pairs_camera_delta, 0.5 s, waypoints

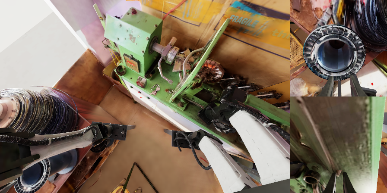R 319 99 535, 7 20 98, -75 66 -8, 12. L -504 311 359, -9 29 95, -17 -95 27, 28. Camera 666, -5 -29 -96

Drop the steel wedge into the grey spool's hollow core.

R: position x=+1 y=+1 z=+4 rotation rx=-0.4 ry=-0.6 rz=-0.9 grip=-12 | L: position x=-3 y=-5 z=-11 rotation rx=-1.0 ry=-1.4 rz=+1.0 grip=+1
